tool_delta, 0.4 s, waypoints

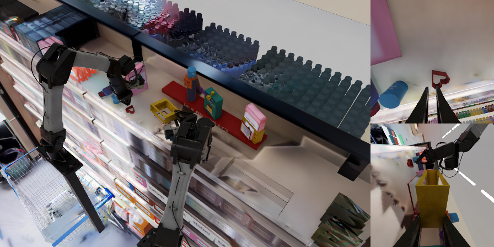R -37 912 839, -64 0 77, 12 -99 10, 36. L -274 976 980, 15 99 9, 57 -1 -82, 15. Camera 1023, 0 75 66, 100 0 0

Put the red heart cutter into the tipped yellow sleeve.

R500499500500500500464 L499498529500499498499
